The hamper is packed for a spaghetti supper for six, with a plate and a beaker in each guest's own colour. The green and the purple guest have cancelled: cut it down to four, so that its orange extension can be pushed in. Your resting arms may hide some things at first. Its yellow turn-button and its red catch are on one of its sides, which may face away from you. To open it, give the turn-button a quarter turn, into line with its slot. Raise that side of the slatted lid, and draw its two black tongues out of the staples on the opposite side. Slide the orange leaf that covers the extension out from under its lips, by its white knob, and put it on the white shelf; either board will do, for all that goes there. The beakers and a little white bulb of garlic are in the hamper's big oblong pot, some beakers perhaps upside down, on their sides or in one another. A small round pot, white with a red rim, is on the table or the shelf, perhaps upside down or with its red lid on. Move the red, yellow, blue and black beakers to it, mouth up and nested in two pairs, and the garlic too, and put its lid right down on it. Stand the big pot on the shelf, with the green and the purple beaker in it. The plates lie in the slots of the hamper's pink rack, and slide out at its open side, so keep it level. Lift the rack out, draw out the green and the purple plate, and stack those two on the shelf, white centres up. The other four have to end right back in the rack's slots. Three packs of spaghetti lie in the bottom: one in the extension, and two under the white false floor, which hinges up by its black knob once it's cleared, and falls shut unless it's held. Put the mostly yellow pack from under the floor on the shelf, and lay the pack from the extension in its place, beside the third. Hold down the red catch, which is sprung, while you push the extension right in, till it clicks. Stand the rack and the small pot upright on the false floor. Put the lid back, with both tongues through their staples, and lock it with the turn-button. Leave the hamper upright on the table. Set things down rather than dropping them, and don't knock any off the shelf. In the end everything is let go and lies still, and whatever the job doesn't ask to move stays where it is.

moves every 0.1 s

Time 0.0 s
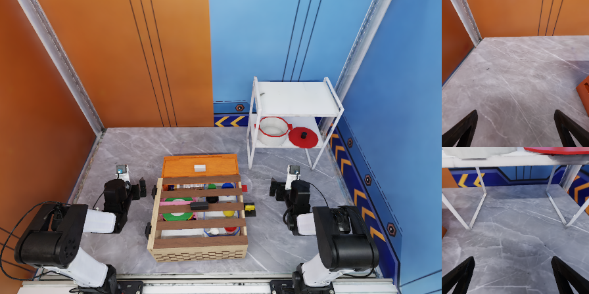C549 R562702386504540591600502495098 L405702389485541590599510512097

R502498503498498500460
R505496506496497500460
R512481517498497499466
R518461528503498499486
R522445536507498499493
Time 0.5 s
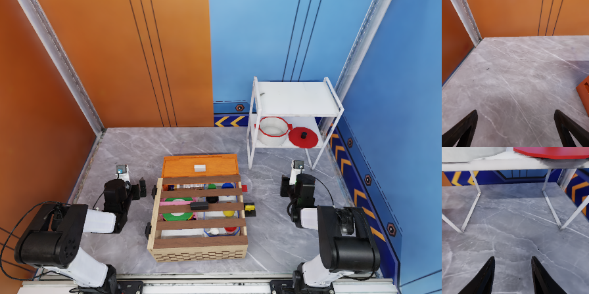C549 R568698390505543590600501494046 L405702389485541590599510512097

R524441537508499499500
R525444535507499499500
R525446534507500499500
R521451529508500498500
R516457525509500498500
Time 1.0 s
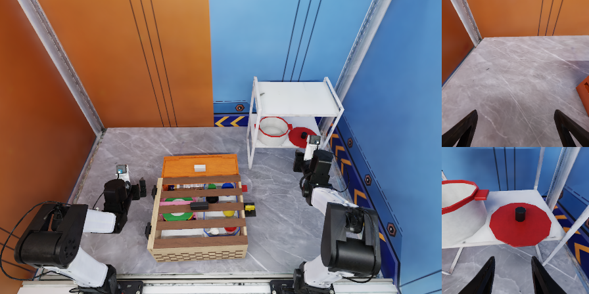C549 R579677404510532594599500490046 L405702389485541590599510512097

R508474516505499498500
R503485509503499499500
R500490506
R499491505
R500490505
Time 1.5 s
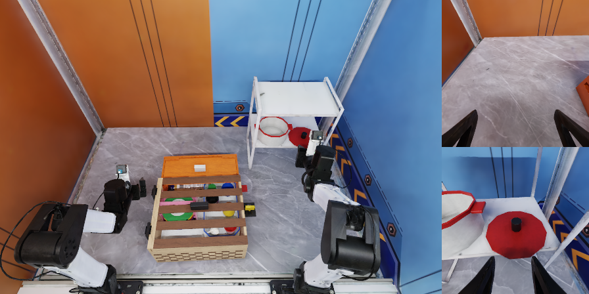C549 R581675406510530595599500489046 L405702389485541590599510512097

R500490505
R500490505
R500493503
R500496502
hold
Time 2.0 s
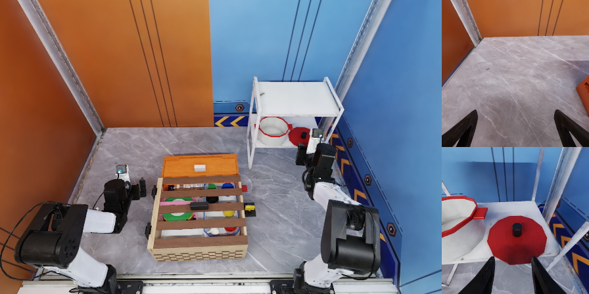C549 R580672407509529595600500490046 L405702389485541590599510512097

hold
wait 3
R503500508500499500500
R505501517
R507502522
R507503522
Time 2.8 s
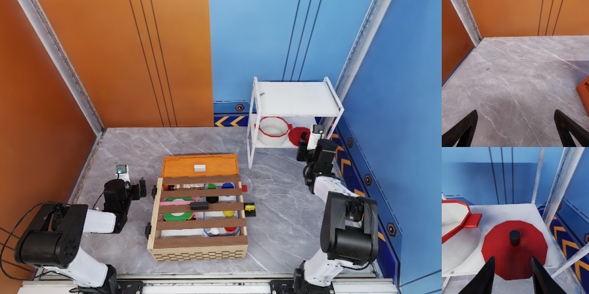C549 R582673413509529595600500491046 L405702389485541590599510512097

R505503519
R503502517
R501503516
R500503514
R499502510
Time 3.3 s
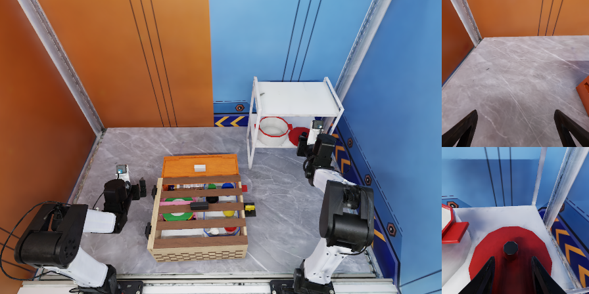C549 R584675419509530595600500491046 L405702389485541590599510512097

R498500509
R498498509
R498497508
R499498508
R498499508
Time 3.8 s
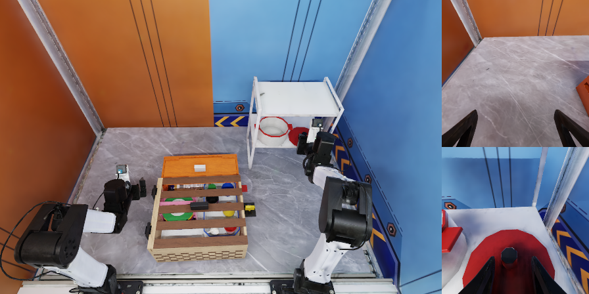C549 R585675422509530595600500491046 L405702389485541590599510512097

R498499507
R497500507
R496499507
R496499506
R496499504
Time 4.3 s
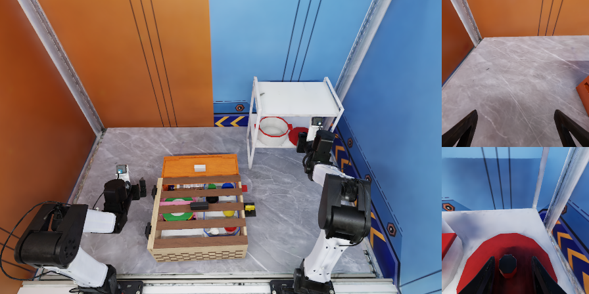C549 R585676424509530595600500491046 L405702389485541590599510512097

R496499502
R496499502
R496499502
R497499502
R499498501
R500497501
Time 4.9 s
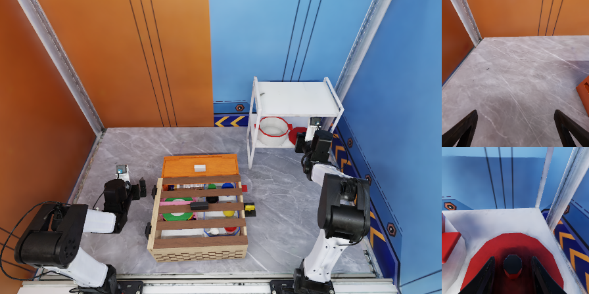C549 R584676425508530595600500492046 L405702389485541590599510512097

R501497500
R500498500
hold
hold
hold
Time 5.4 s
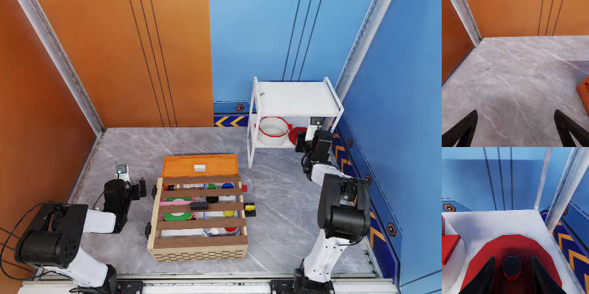C549 R584675425509529595600499491046 L405702389485541590599510512097

hold
R500500500500499500494
R499500500500499500494
R500500500500500500488
R500500499500500500488
R500500499500500500488
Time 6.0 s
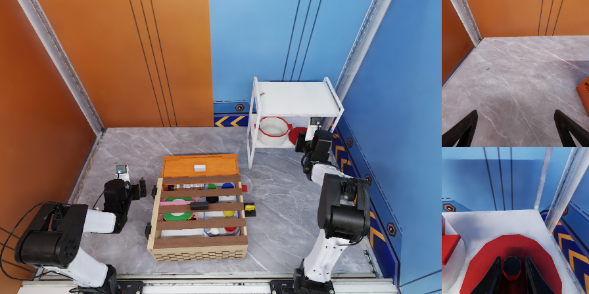C549 R584675425509529595600499491029 L405702389485541590599510512097

R500500500500500500488
R500500500500500500488
R500500500500500500488
R500500499500500500489
R500500500500500500494
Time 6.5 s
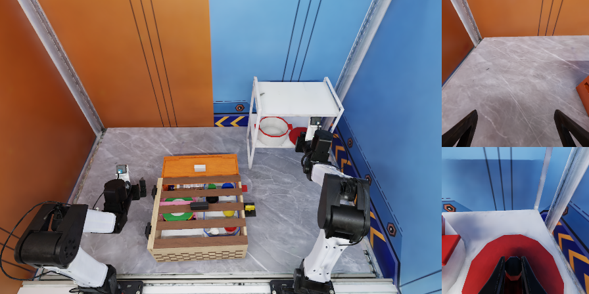C549 R584675425509529595600499491020 L405702389485541590599510512097

R500500500500500500494
R500500500500500500494
R500500500500500500504
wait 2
R500499495
R499498491
R499497483
R499496476
R497495466
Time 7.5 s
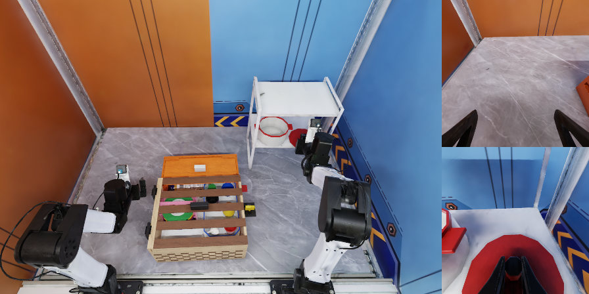C549 R584675421509529595600500491020 L405703389485541590599510512097

R496493461499500500500
R494494456498499501500
R492496453497499501500
R493500460496499501500
R493501460497500501500
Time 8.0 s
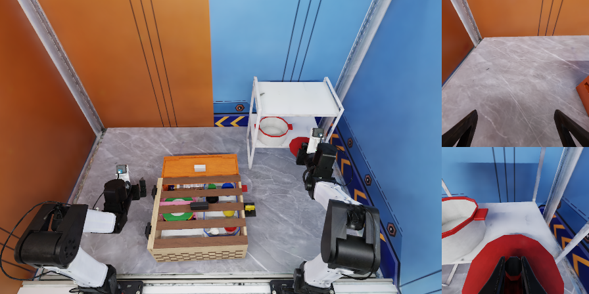C549 R580672406509528595600500491020 L405703389485541590599510512097

R493501458499500500500
R491500454
R488504455
R485510458
R485519462
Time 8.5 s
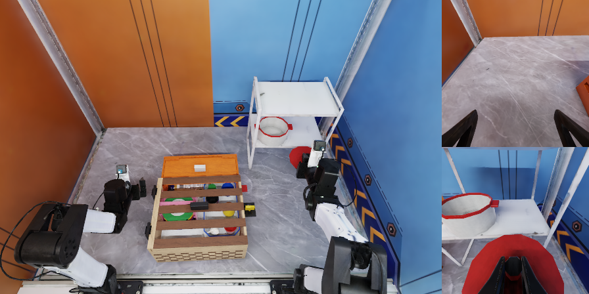C549 R576670390508526596600499492020 L405703389485541590599510512097

R474523478501498500500
R467520494506496500500
R472513502508497500500
R476513504508497500500
R479511503507498501500
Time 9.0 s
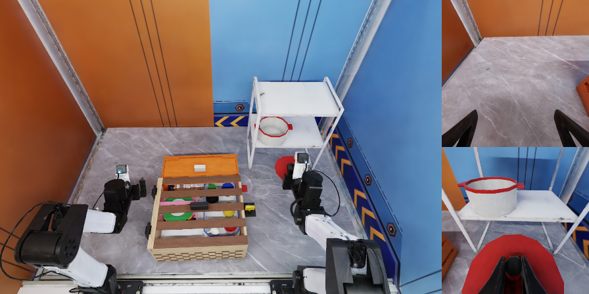C549 R563679388501524597600498500020 L405703389485541590599510512097

R476516502506497501500
R473521502504496502500
R473523502503496502500
R480515501503498502500
R479514500503497502500
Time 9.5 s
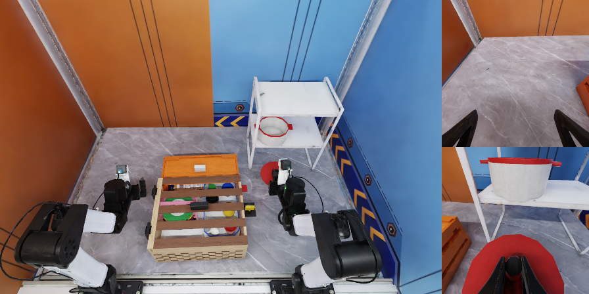C549 R552690389493525597600498508020 L405703389485541590599510512097

R478515500504497502500
R476521500502496502500
R477524499501495502500
R485519500502497502500
R490516501503499502500
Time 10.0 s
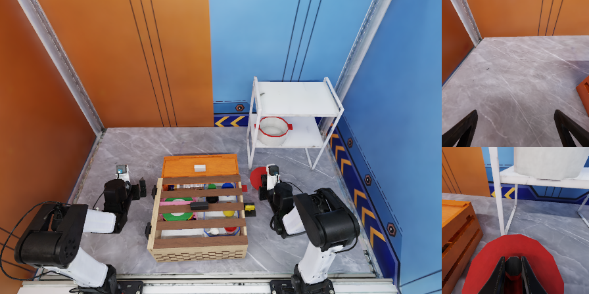C549 R541701390485526595599498516020 L405703389485541590599510512097

R494515501503500502500
R496514501503500502500
R499511502503500502500
R500510502503501502500
R500507503503501502500
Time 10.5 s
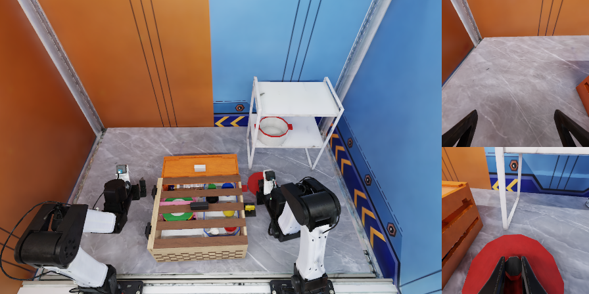C549 R540709390484527595599498517020 L405703389485541590599510512097

R500507504503501501500
R500505504503501501500
R500504504
R500502502
R501502502501500501500
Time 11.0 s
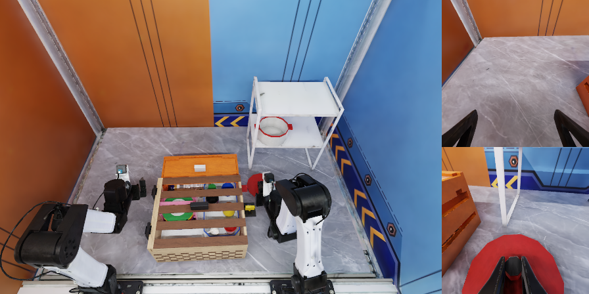C549 R540713391485527595599499516020 L405703389485541590599510512097

R501503501500501501500
R501505500499501501500
R502509500498501500500
R501508499
R501505500
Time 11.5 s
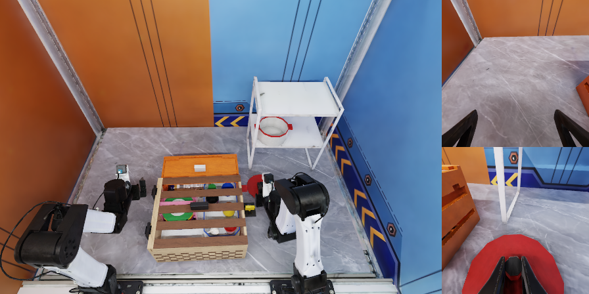C549 R540715391485528595599498516020 L405703389485541590599510512097

R501502500
hold
hold
hold
hold
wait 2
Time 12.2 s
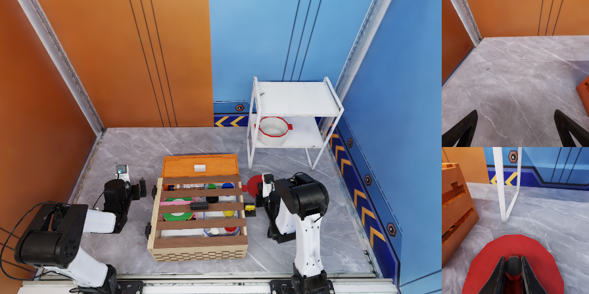C549 R540716391485528595599499516020 L405703389485541590599510512097

hold
hold
R500500500500500500521
R500500500500500500521
R500501500499500500514
R500502499
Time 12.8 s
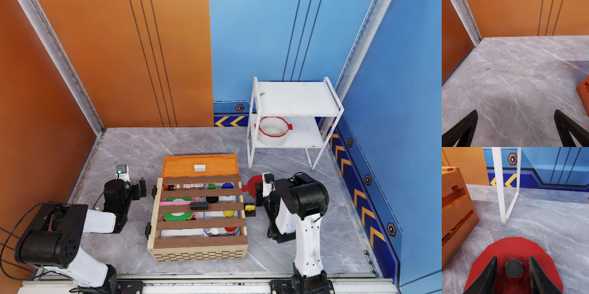C549 R540715391485527595599499516040 L405703389485541590599510512097

R500503499
R500503499
R501494493500500500500
R502484487502499500500
R507479479499503503500
R511477476496507506500
R512483483491512511500
R512495489486515514500
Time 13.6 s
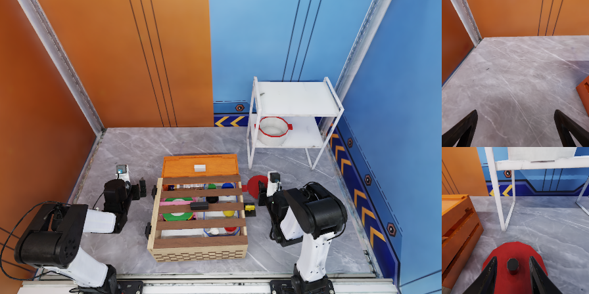C549 R542703386489524596599507509040 L405703389485541590599510512097

R511503493483516515500
R511505496482516516500
R510500499484516516500
R509497500485516516500
R508496499485515516500
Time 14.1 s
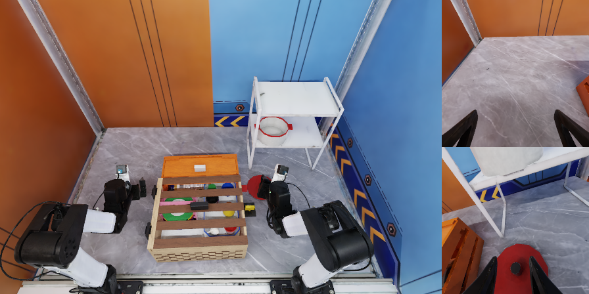C549 R544698387500535594595528490040 L405703389485541590599510512097

R508496498485515516500
R508495497486514516500
R506494497486514516500
R505494497486513517500
R504493497486514517500
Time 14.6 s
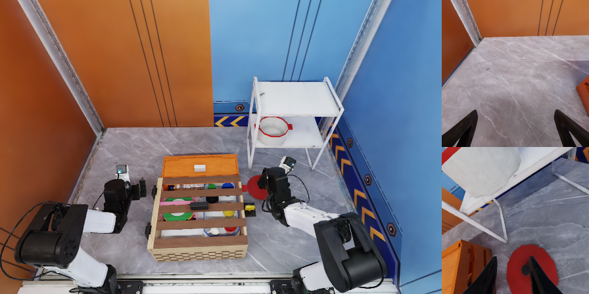C549 R545691390506546589584546471040 L405703389485541590599510512097

R505491497486514517500
R507490496486515516500
R508488496487515516500
R510488495487515516500
R509488495487515516500
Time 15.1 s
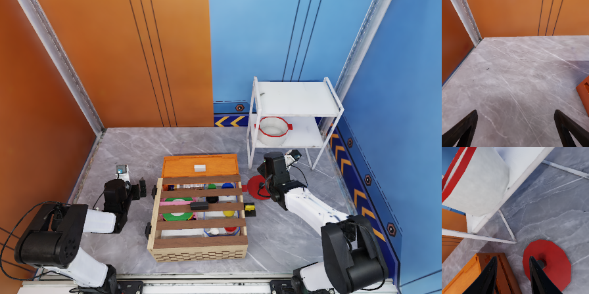C549 R545684392508557582566558453040 L405703389485541590599510512097

R509490495486515517500
R506491495485514518500
R505495494484513518500
R505498493483513518500
R505498492483513517500
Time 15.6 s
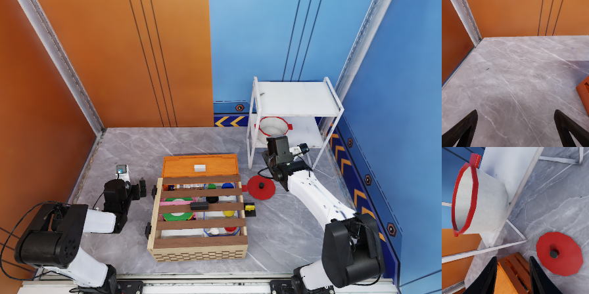C549 R546675395508565576545565439040 L405703389485541590599510512097

R505497492483513517500
R505495492483513517500
R506495492483513518500
R506495491483513518500
R505494492484513517500
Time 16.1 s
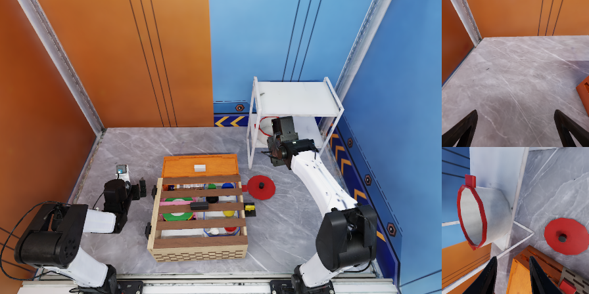C549 R548667398504575566515564425040 L405703389485541590599510512097

R504494492484512516500
R505491497489509512500
R507490502493507507500
R506497498495504504500
R504502495495502502500
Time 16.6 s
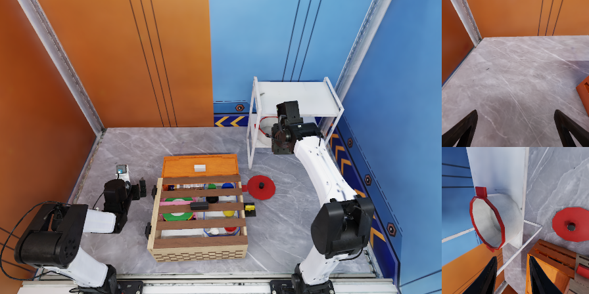C549 R549661401502578563499563422040 L405703389485541590599510512097

R503507491494501501500
R503507492494500500500
R503506493495500500500
R503505494496499500500
R503504495496499500500
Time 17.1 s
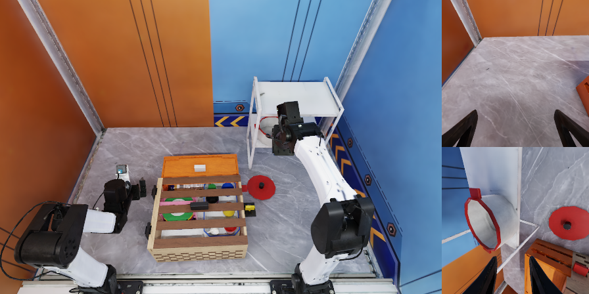C549 R550662400502580560498560420040 L405703389485541590599510512097

R502503496
R501502498
hold
hold
hold
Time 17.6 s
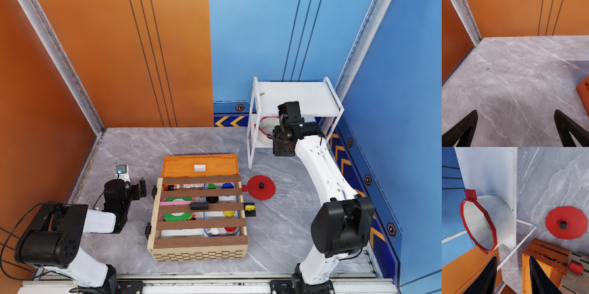C549 R550662399501581558498558419040 L405703389485541590599510512097

hold
R500502511502500499500
R500504520504500500500
R501508523503501500500
R502509522502501500500
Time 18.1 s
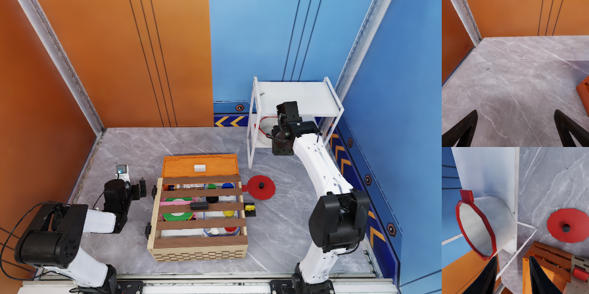C549 R550665402501582557499557418040 L405703389485541590599510512097

R501504520
R500500520
R500498519503500500500
R500498519
R500498514
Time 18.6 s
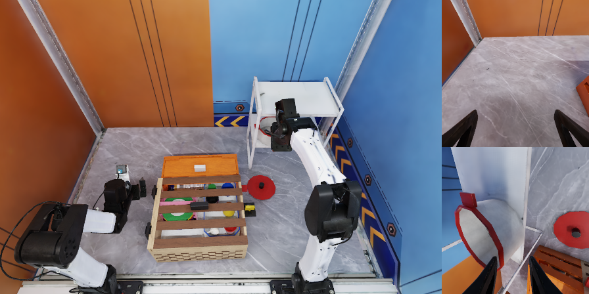C549 R551668409502582557499557418040 L405703389485541590599510512097

R500500511
R500500510
R500499510503500501500
R500500510503500501500
R499500510503500501500
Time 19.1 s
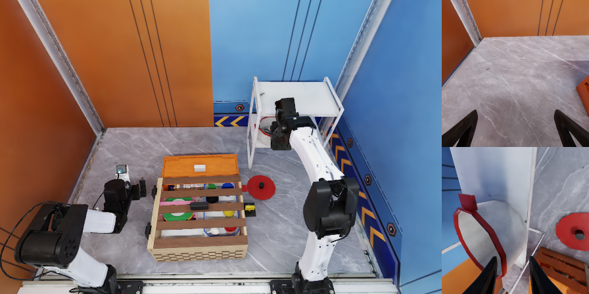C549 R551669411502582557499557418040 L405703389485541590599510512097

R499501511
R499502511
R499500509503500500500
R499498507503500500500
R500496506503501500500
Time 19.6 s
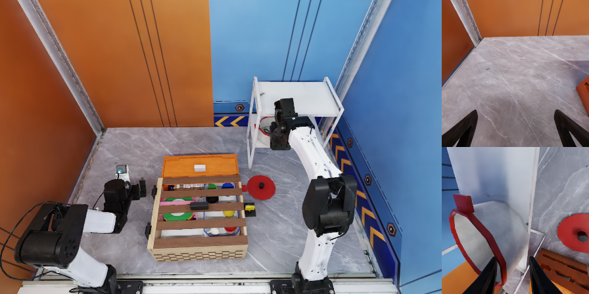C549 R551671412502583556499556417040 L405703389485541590599510512097

R499496505503501500500
R500496505503501500500
R500497505503501500500
R500497505
R500498503
hold
